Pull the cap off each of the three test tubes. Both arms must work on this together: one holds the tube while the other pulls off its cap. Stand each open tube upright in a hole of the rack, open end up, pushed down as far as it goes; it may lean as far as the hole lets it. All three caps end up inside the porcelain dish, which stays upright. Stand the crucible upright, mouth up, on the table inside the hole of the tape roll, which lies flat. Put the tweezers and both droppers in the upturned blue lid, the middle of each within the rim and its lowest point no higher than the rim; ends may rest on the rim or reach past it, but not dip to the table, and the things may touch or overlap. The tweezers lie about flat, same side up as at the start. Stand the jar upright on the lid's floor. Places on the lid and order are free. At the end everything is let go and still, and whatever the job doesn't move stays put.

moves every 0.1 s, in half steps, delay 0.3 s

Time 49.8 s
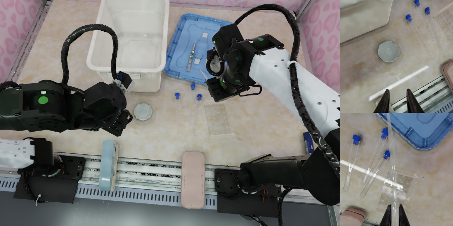C567 R538651328494599514594501535011 L474645308538585536587481454025

R533474660506556500490 L657550534473472482500
R534476652504556498490 L654556540467474487500
R533488640502554498490 L629550564458480497500
R530498630500552496490 L599544589452484508500
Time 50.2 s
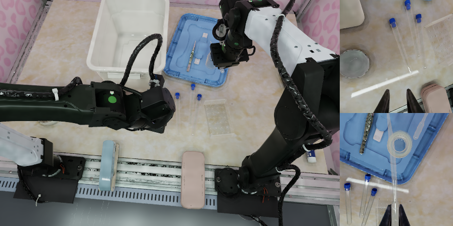C567 R541650356495598518599503512011 L497655311535588533592475470025

R519524611496544496490 L546524599451492518500
R506544598496534496490 L503514592454500528500
R495566565492522495490 L473508564458510531500
R490576547494514494490 L463508543464514531500
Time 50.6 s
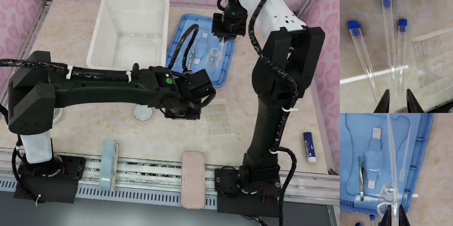C567 R544651384499598522599504486011 L519664322533593516594470486025

R493570519494508494490 L459512517470514528500
R494560506498504496490 L458514505478510524500
R496540506 L463512495485508519500
R497528510508500497490 L469510492491506515500
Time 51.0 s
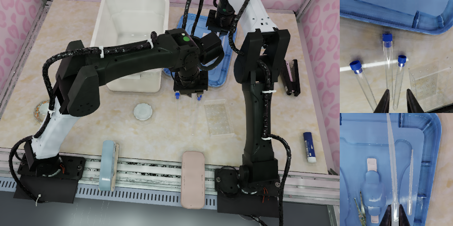C567 R543664397502598518597503474011 L522664337525597499597475492025

R495506518512500497490 L480508496495504510500
R495504512510500497490 L486508501499502508500
R496498504506500498490 L490508503500502506500
R496496500 L490508505
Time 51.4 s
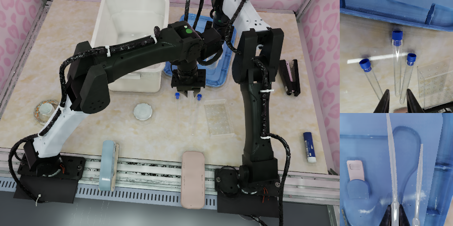C567 R543674397503599514596501473011 L519665337519598491598481490025

R496494498 L492508505
R496494498 L494506504
R498494498 L496504506
R496494498 L498500506
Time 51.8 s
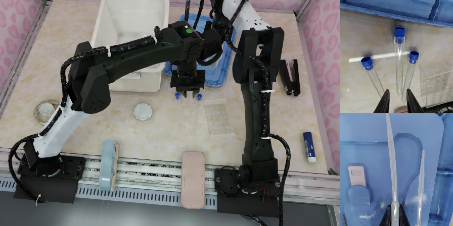C567 R543676398503598518596501473011 L518665336517598489598482489025

R496494498 L498498506
R498494498 L498498504
R498494498
R496494498
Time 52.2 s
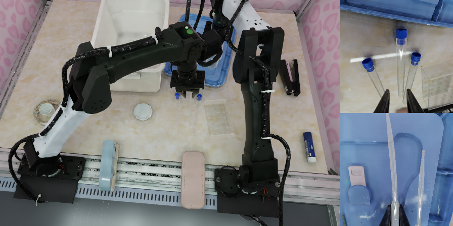C567 R543676398504598518596501473011 L517666336516598490598483488025

R496494498
R496494498500498500514 L505510510497496490500
R498494498500498500511 L510520521497494482500
R498494498500498500508 L513536517497496482500
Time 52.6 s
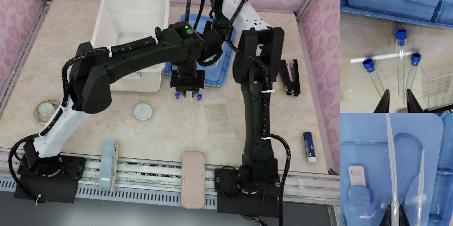C567 R543676398504598518596501473011 L517666337515598490598483488025

R496494498 L523532510501498482500
R495468492 L532516501503500482500
R495440486 L532510497503502484500
R503404464506490502516 L528508494501502486500
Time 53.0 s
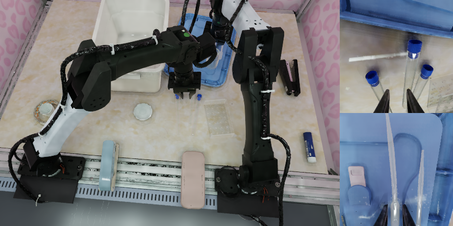C567 R543676398505598518596501473021 L515673339516598488598483492025

R516366449514480503516 L523510490501502490500
R538344427526464504509 L519508488499502492500
R551338428541452507500 L517502487499502492500
R556358423545442509500 L515502487498502494500
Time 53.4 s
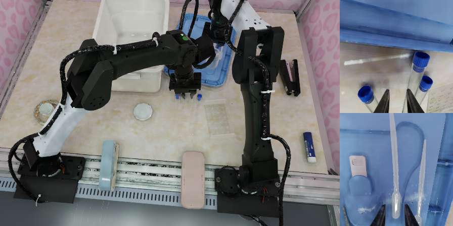C567 R542673393505599515597499475032 L517676341521597490597478492025

R556374427547438508500 L513500485498502494500
R538386423549432510500 L511500485
R519392414549428512500 L511500485
R502396402547426512500 L511498487
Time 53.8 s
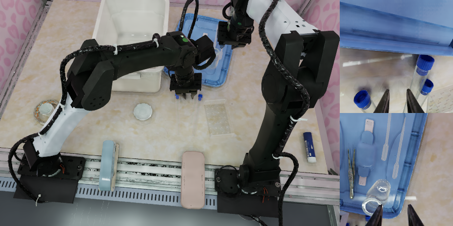C567 R550651374497596526600504495036 L518677341522597491597477492025

R492396396547426514500 L509498487
R491402390543428515500 L507498489
R493408380537428513500 L503498492
R493420382531434512500 L500498494
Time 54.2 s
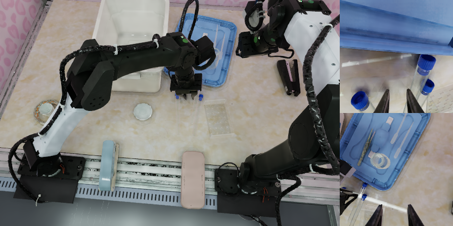C567 R556639358484590539597508522036 L519677341523597490597476492025

R489430385525436512500 L498498496
R484444399519442513500 L496498498
R481448413517450511500 L496498498
R479450435517458511500 L496498498
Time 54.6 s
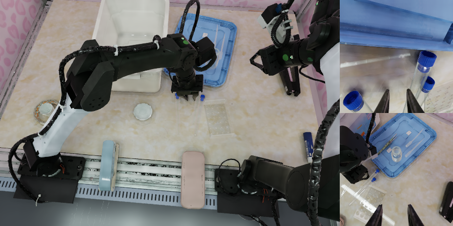C567 R559623338465579550585504552036 L520677340525596490596474491025

R478454450517466509500 L496498500
R480464470513476509500 L496498500
R483472483511484507500 L496498500
R485474493509490507500
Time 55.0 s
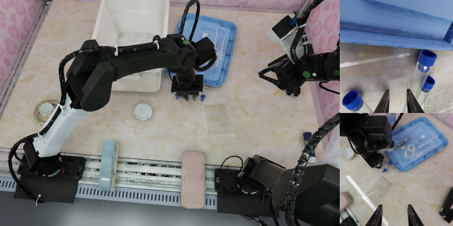C567 R561619326453575546573504568036 L520677339525596490596474491025

R490476497509496507500 L496498500
R494476500507498508500
R494476500506498506500
R494480500504498506500
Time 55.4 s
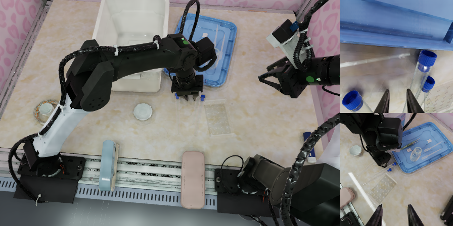C567 R559617323449574544568503573036 L520677339525596490596474491025

R496488500
hold
hold
hold
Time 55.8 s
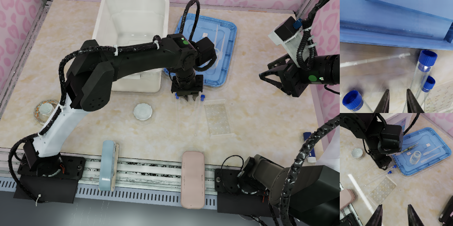C567 R558615323447572546567502574036 L520677339525596489596474491025

hold
hold
hold
hold
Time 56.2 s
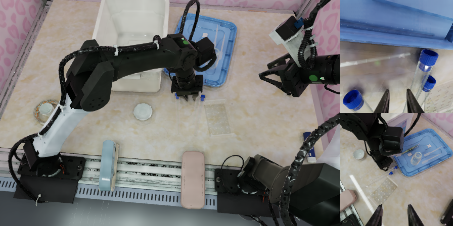C567 R558614322446571545567503574036 L520677339524596489596475491025

L496480504
L492460507
L500446520510498499500
L517432539522496494500
L528440548527496492500
L528454548529496492500
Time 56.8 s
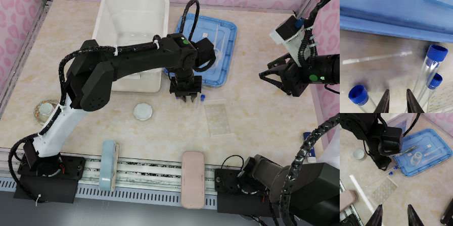C567 R558614323446571545567503574036 L518676338521597487597478492025

L525470540526496494500
L525480534524496494500
L529480532521496492500
L531482532521496490500
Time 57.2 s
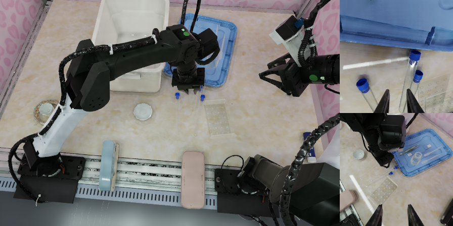C567 R558614323446571545567503574036 L520670343522597496597477491025

L533482536521498490500
L535482537521498488500
L535482535519498488500
L528490530515498491500
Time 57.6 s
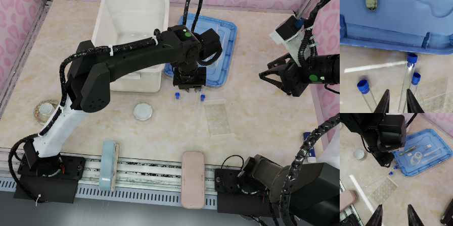C567 R558614323446571545567503574036 L521669344522598502597479490025

L526494524513498493500
L524496522511498493500
L524500520510498493500
L522502518510500493500
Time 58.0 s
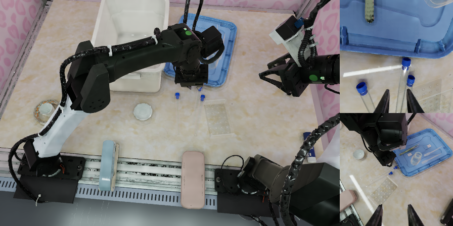C567 R558614323446571545567503574036 L522667346523597506597478490025

L522502518510500493500
L519504517508500493500
L513506511
L509508507
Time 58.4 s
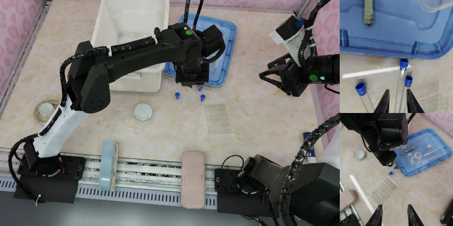C567 R558614323446571545567503574036 L523666347524597509597477490025

L502508504
L500508500
L498504500
hold
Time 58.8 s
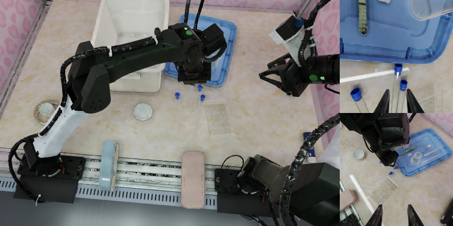C567 R558614323446571545567503574036 L525666349527596512596474489025

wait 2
L504512498500500500507
L508524495500500500507
L508526493
L506534494
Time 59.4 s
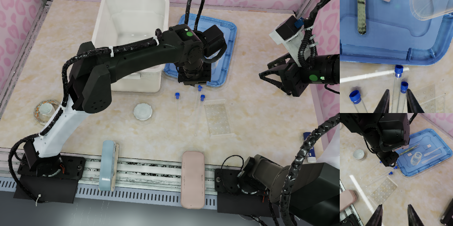C567 R558614323446571545567503574036 L526667349527596511596475489026

L502540494
L500542496496498504500
L498542496496498506500
L498538494496498506500
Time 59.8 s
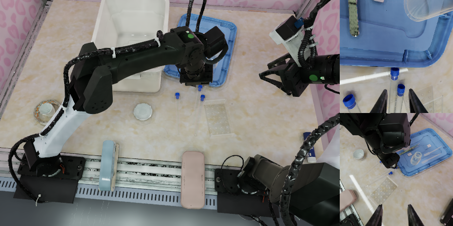C567 R558614323446571545567503574036 L528668349529595512596473488031

L498532496
L502524498
L502516498
L500512498
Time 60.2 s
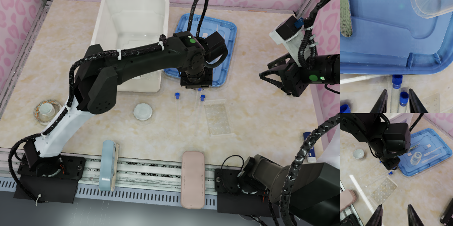C567 R558614323446571546567503574036 L528673349526596511596475489031

L500510496
L498510496
L498510496
L498510496
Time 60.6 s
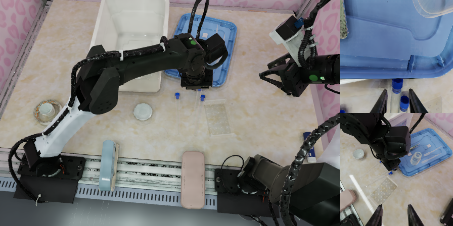C567 R558614323446571546567503574036 L528674349527596511596475489031

L498510494
L496508494
L496506496
L496506498
L496504498
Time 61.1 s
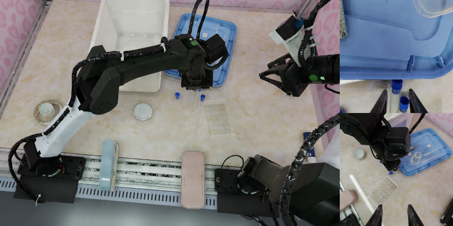C567 R558614323446571546567503574036 L528675349527596512596475489031

L496504498
L496502498
hold
hold
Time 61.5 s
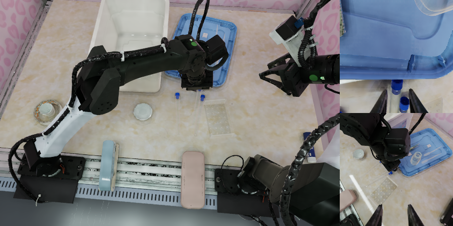C567 R558614323446571546567503574036 L528675349526596511596475490031

hold
L490498501500500498492
L480498502498498498492
L472494504498498498495
L468492501
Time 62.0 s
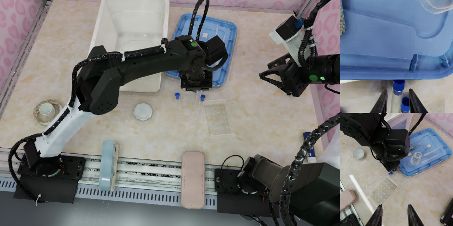C567 R558614323446571546567503574036 L528676349526596511596476490030

L461492495492496501500
L455494489488496503500
L464494475482496505500
L471494464476498506500
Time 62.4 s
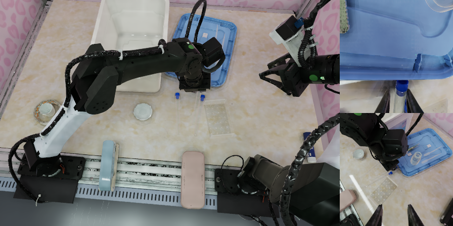C567 R558614323446571546567503574036 L527677348527595512596474490024

L477494464478498506500
L479494458476500506500
L480494453474500506500
L480492453474500506500
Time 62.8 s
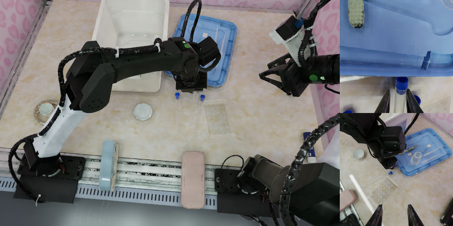C567 R558614323446571546567503574036 L524677348528596510596473492023

L481492457476500506500
L485492459476500506500
L487492459478500506500
L491492461478502504500
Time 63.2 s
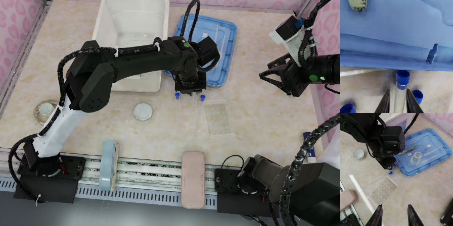C567 R558614323446571546567503574036 L523677345527596504596473495023

L497492466482502501500
L500492474486502501500
L502492480490500501500
L503492486492500499500
